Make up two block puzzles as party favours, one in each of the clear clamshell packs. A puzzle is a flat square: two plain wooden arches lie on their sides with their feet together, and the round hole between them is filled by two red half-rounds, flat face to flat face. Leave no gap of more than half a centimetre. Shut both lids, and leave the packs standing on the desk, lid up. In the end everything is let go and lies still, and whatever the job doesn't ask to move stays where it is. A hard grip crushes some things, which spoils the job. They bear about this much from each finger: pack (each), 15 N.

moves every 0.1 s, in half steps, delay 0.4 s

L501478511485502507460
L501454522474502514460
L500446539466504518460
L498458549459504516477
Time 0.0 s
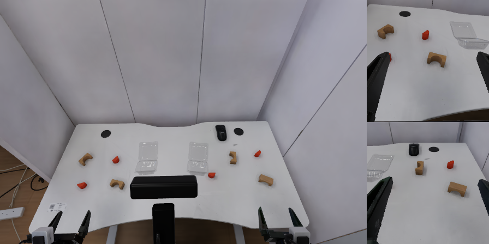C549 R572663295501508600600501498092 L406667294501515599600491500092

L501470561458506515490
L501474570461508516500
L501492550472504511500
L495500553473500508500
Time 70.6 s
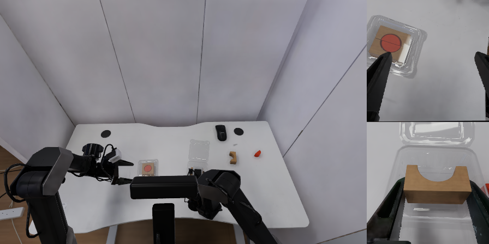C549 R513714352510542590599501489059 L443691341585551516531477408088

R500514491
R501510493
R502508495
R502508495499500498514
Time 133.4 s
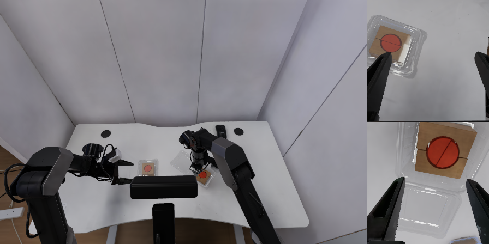C549 R515708352511599507463511408065 L443691341585551516531477408088

R475496494515466489523
R475494494514466487512
R476494491512468488500
R477496493511468486500
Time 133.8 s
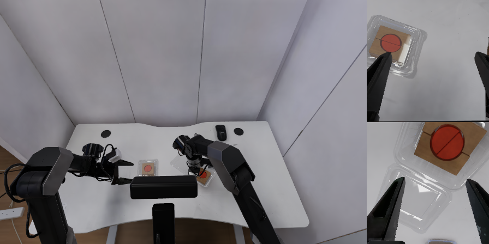C549 R512708352515597520488522403075 L443691341585551516531477408088

R477496493512468483500
R475496494512468483500
R475496494512468483500
R477496493511470482500
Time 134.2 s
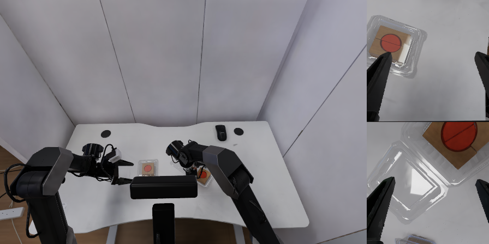C549 R508707352519593533514530406087 L443691341585551516531477408088

R477498493510470482500
R477498493509470481500
R479498492510472478500
R474498492510472478500
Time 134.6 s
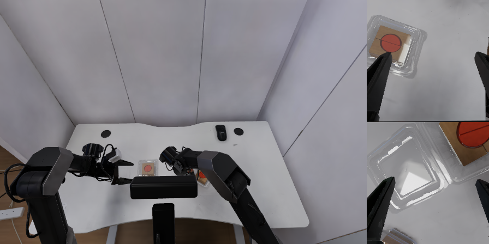C549 R504706352522586545539535415087 L443691341585551516531477408088

R474500492509472476500
R474500492509472476500
R474500492509472476500
R474498492508474474500
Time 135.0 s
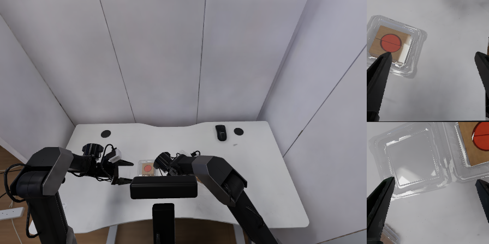C549 R500704351525579556561532427087 L443691341585551516531477408088

R473496493508476474500
R468500493508476474500
R466498493510478473500
R473506495509478472500
